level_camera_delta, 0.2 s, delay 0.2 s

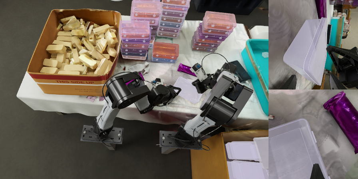R 343 785 446, -35 82 46, 80 1 60, 0. L 244 797 397, 83 34 45, 30 -94 16, 51. Camera 839, 1 89 46, 100 -1 0

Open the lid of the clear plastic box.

R498508492495500501500 L504471502503500496499
